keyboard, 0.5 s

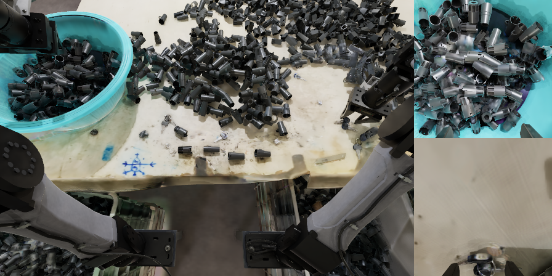R 455 533 313, -1 100 -2, 88 0 -47, 43. L -380 314 376, -21 86 47, 98 17 13, 59. Camera 563, -1 91 42, 100 1 0

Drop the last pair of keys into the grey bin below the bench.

R> a1 f5
